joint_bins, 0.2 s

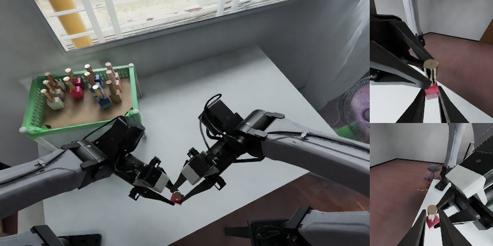R joints 40 86 54 -45 -73 -77, 100 -8 186, -57 78 -26, 80 59 2, 26. L joints -42 85 41 -16 72 59, 101 9 141, -52 -81 -28, -84 54 0, 25. Camera 32 -2 622, 48 -6 -87, -7 -100 3

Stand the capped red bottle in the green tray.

128 128 128 127 128 128 0 128 128 128 128 128 128 0
